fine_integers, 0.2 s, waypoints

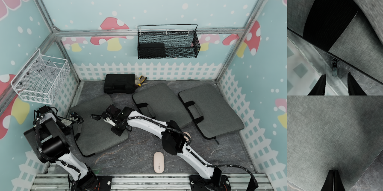R 280 192 45, 14 28 -95, 88 -48 -2, 0. L 280 519 27, 21 6 -98, -59 -79 -17, 36. Camera -124 36 886, 63 0 -78, 0 -100 0
27988,19161,4461,-25295,-14972,-3954,0,28032,51866,2669,-28471,9692,-2713,3598

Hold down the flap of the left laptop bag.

27380,18225,1680,-25825,-15156,-3190,0,28526,51904,2191,-28523,9736,-2594,3618
